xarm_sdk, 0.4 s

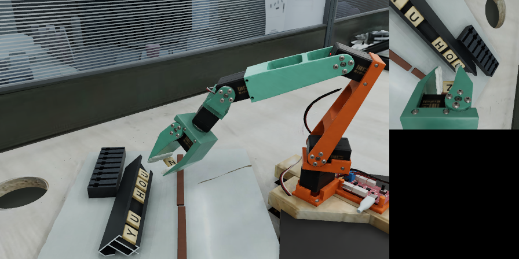R 189 3 66, 58 -2 -82, 73 -44 53, 16. Camera 53 400 298, 21 -88 -42, -97 -23 -1
arm.set_servo_cartesian([189.4, 2.7, 66.2, 147.2, -13.8, 67.4])
arm.set_gripper_position(163)

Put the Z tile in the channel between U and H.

arm.set_servo_cartesian([190.7, 22.8, 73.9, 146.5, -28.3, 58.8])
arm.set_gripper_position(21)
